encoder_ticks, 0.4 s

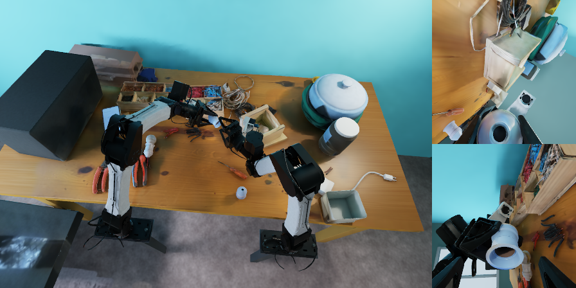R joints 29 113 43 66 -16 85, 416 -26 147, 71 70 -6, -1 -8 -100, 83. L joints -19 125 95 -21 53 -71, 454 14 138, 10 -87 -47, 47 -38 80, 40. Camera -133 -33 935, 50 3 -86, 8 -100 2
2380,3337,2542,2797,1869,3020,83,1833,3472,3131,1807,2649,1239,40

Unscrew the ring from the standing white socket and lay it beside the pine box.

2388,3359,2573,2778,1879,3021,84,1833,3472,3131,1807,2649,1239,29
